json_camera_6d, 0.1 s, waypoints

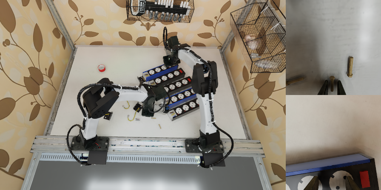R 173 -213 1072, -11 11 99, 96 -24 14, 40. L 37 112 939, 8 50 86, -13 86 -49, 15. Camera 884, 0 -50 -87
{"right": {"position": [0.173, -0.213, 1.072], "rotation": [-0.250, -0.965, 0.081, 0.962, -0.238, 0.136], "gripper": 0.040}, "left": {"position": [0.037, 0.112, 0.939], "rotation": [0.989, 0.068, -0.135, -0.126, 0.861, -0.492], "gripper": 0.015}}

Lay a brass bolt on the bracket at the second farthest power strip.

{"right": {"position": [0.173, -0.207, 1.075], "rotation": [-0.254, -0.962, 0.103, 0.961, -0.239, 0.139], "gripper": 0.040}, "left": {"position": [0.037, 0.112, 0.939], "rotation": [0.989, 0.064, -0.133, -0.122, 0.861, -0.493], "gripper": 0.000}}
